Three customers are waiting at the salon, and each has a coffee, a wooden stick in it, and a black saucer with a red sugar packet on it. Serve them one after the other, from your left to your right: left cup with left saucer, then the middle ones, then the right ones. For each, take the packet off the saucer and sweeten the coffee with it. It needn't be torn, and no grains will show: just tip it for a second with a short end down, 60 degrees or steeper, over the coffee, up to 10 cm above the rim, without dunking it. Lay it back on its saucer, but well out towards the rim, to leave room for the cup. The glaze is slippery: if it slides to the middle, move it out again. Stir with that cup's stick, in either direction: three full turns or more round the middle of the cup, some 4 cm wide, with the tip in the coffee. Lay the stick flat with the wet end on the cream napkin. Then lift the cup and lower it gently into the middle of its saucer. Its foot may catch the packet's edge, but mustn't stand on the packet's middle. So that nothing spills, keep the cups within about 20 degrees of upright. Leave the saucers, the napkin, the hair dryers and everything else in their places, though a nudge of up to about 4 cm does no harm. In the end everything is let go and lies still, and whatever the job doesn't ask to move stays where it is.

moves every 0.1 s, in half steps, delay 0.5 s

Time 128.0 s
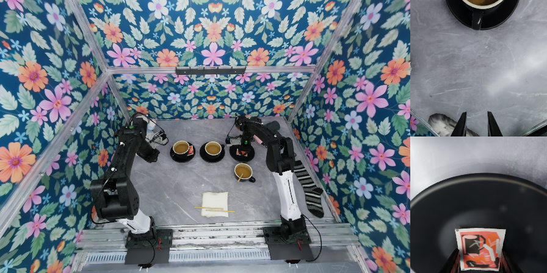C550 R560713393500600495522505598045 L439677358512598516581500441021

R502482496
R502482496
R502484499
R500488500
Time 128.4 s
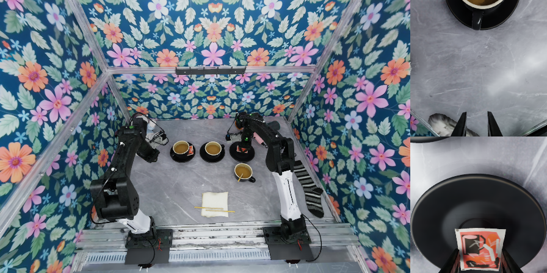C550 R560708395500600497522503598045 L439677358512598516581500441021

R500492500
hold
hold
hold
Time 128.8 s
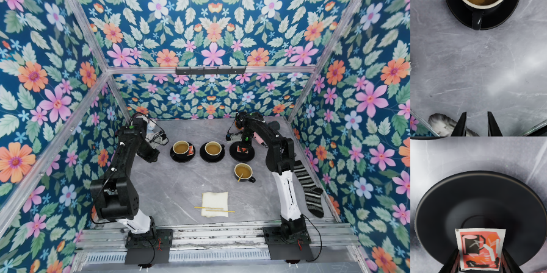C550 R560707394500600496522504598045 L439677358512598516581500441021

hold
R488486503505502516500
R475472506507504531500
R473446503513506544500
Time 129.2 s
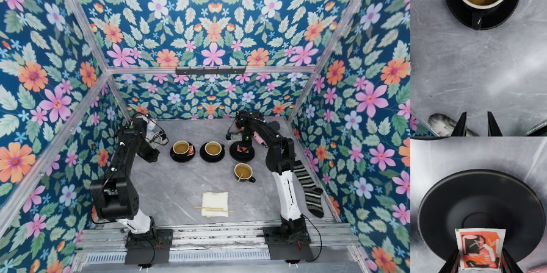C550 R561705394500600496522504598045 L439677358512598516581500441021

R474414504521510556500
R474392500526512561500
R471386499530512564500
R466398491530510564500
R463408483529508565500
R464416476529508565500
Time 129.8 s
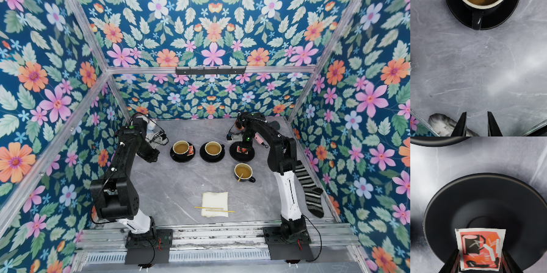C550 R560705393491599495524507597045 L439677358512598516581500441021

R464416476531508565500
R463416471536508565500
R464416468537508564500
R466422465537508564500
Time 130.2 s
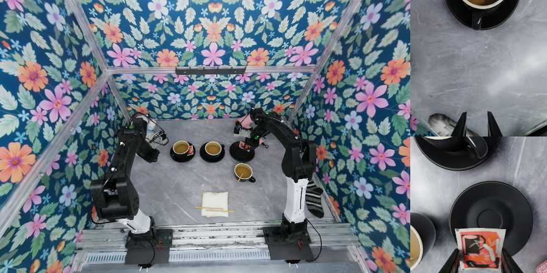C550 R560692389466594506531505595045 L439677358512598516581500441021

R469426462539508563500
R471434461539506558500
R473440460538504557500
R475444464539502551500
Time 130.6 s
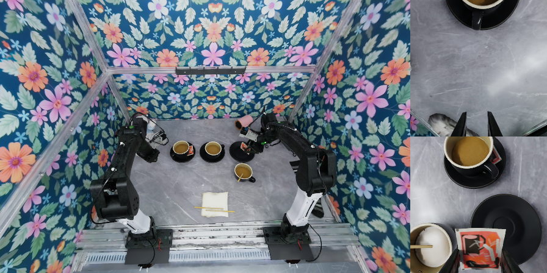C550 R558684378442579519537505593045 L439677358512598516581500441021

R478450469537502548500
R482450486532500536500
R485456491530498529500
R489462493526498524500
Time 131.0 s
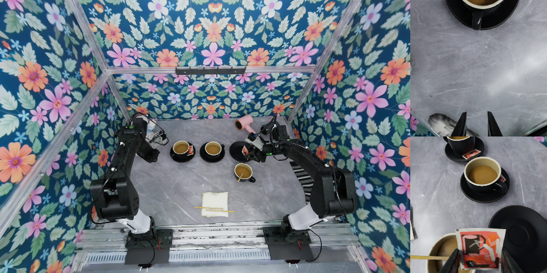C550 R556680369429563530543505590045 L439677358512598516581500441021

R490474485522498520500
R493476485521496518500
R493472493520496513500
R493476493519496512500
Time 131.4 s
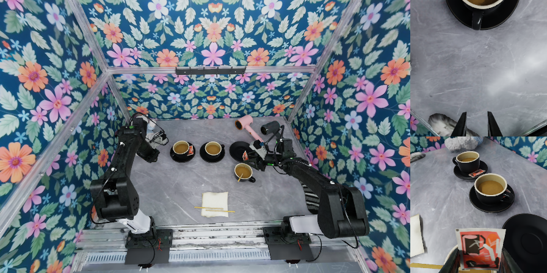C550 R554679362420547538546506589045 L439677358512598516581500441021

R493480493516496511500
R494484490515496509500
R494486487513496509500
R495482492514494508500
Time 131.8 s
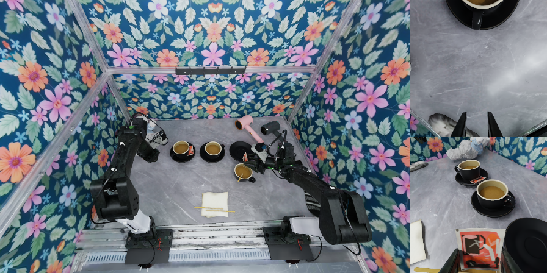C550 R554680359418539541547506588045 L439677358512598516581500441021

R494480494514494508500
R493478497516494507500
R495480496515494505500
R495480496512494504500
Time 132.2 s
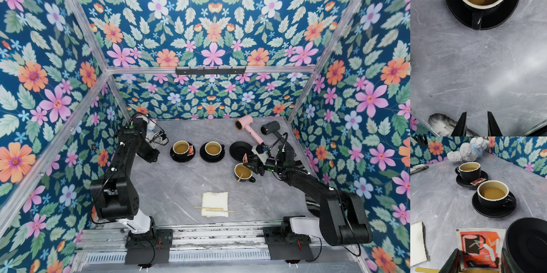C550 R553681358417537542548507588045 L439677358512598516581500441021

R495480496512494504500
R496482498512496504500
R497486499511498503500
R500490500506500501500
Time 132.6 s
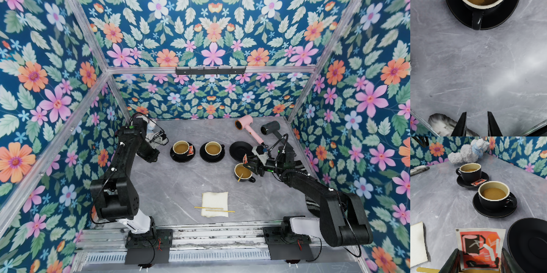C550 R553681358417536542548507588045 L439677358512598516581500441021

R501494502
hold
hold
hold
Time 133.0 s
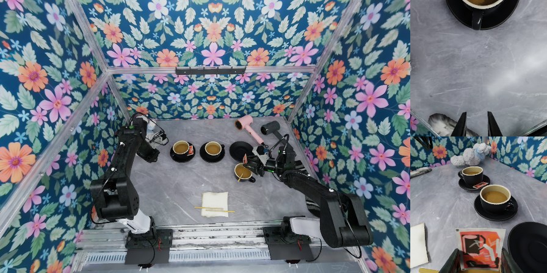C550 R553680357416533542546504589045 L439677358512598516581500441021

R505518511489510490500
R510534520479518482500
R508540532469526472500
R507542545464530466500
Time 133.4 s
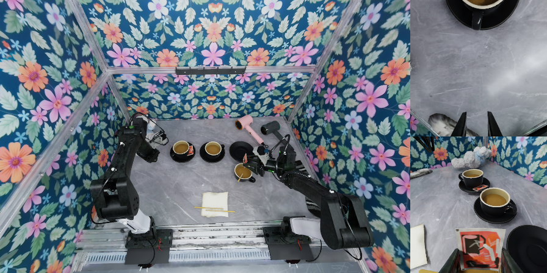C550 R553679357415532542546503589045 L439677358512598516581500441021

R503546546458530463500
R508554542453534463500
R510556539449534464500
R511554536449532464500
R508552535447530465500
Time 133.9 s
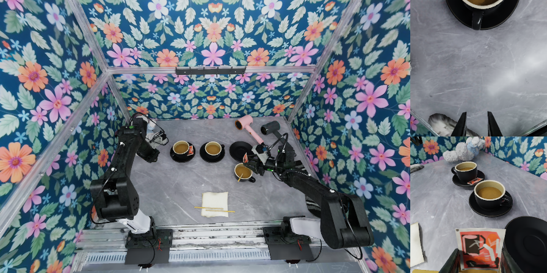C550 R554681360421540546552506585045 L439677358512598516581500441021

R507550531447528465500
R507552526446528466500
R508550524445526468500
R507552519443526469500
